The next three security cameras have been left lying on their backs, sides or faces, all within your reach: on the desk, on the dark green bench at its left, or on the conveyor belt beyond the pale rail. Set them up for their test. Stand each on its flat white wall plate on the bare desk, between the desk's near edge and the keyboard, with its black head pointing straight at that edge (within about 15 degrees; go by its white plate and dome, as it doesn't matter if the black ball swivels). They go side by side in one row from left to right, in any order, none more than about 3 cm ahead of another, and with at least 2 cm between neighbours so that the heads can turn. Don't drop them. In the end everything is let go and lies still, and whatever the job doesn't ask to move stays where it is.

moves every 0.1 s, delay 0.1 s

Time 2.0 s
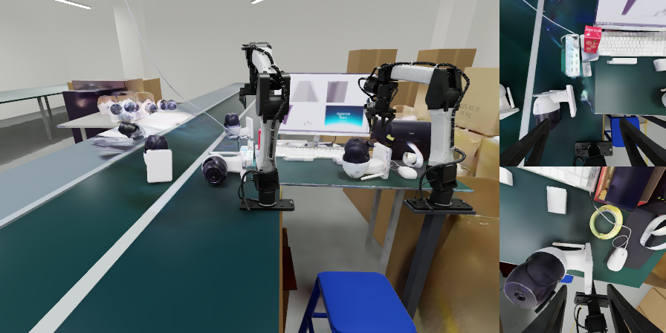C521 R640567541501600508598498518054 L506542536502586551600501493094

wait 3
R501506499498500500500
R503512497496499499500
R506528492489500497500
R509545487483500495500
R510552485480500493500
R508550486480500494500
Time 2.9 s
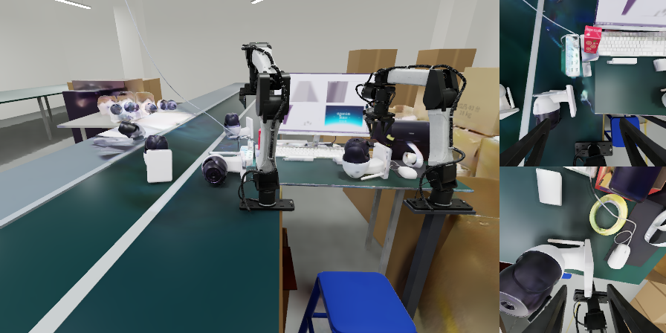C521 R641574539505600498598496519054 L506542536502586551600501493094

R507538490485500496500
R507531491488500497500
R506522493491500498500
R505517494493500499500
R505512495496500499500
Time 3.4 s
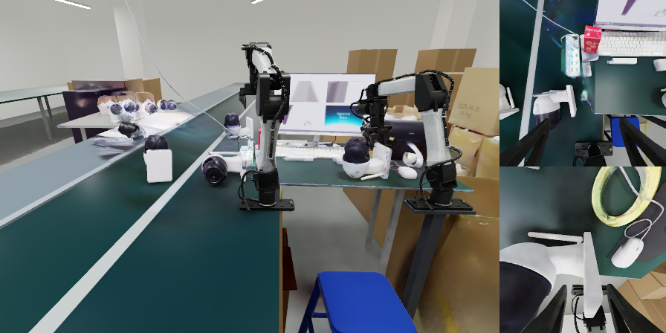C521 R642587536511598481598492519054 L506542536502586551600501493094

R505509495497500500500
R505508496
R504506497
R504506497
R504506497
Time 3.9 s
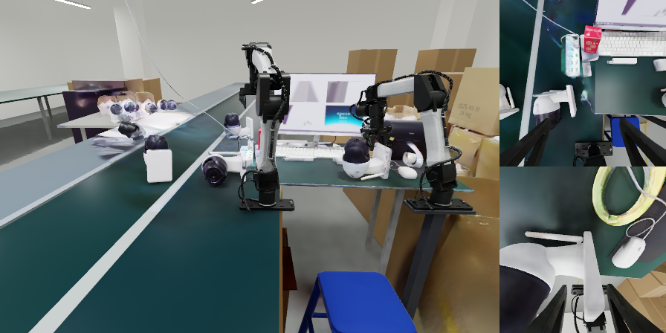C521 R643588535512597480598492519054 L506542536502586551600501493094

R503505497
R501503499
hold
hold
hold
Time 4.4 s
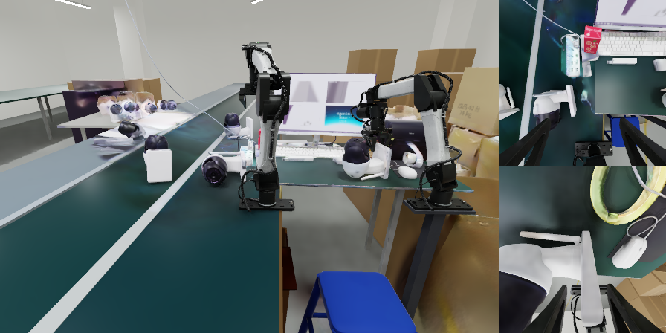C521 R644589535512597479598492519054 L506542536502586551600501493094

hold
hold
R500499499499500500460
R500499499499500500460
R500499499499500500465
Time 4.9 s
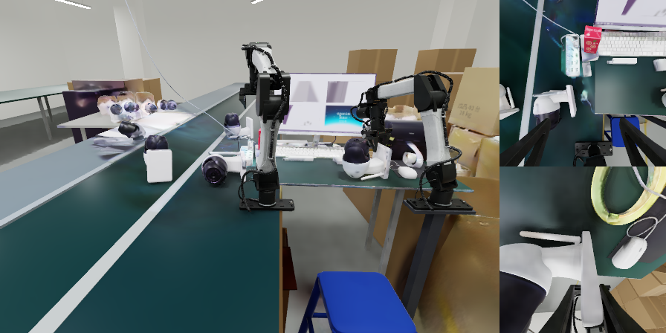C521 R644589535512597479598492520026 L506542536502586551600501493094

R500499499499501500482
R499499499499501500482
R500499499499500500482
R501495497
R502490495
R503476507510506498490
R504463519521511497490
R494444525539517498490
R483427528555520499490
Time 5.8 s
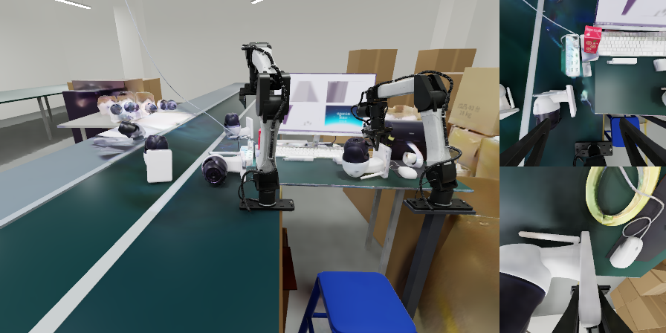C521 R645588537514598483598488515018 L506542536502586551600501493094

R468422521565519503490
R457429512566516506490
R458449507563516509490
R462461509563518511490
R468468511564520515490
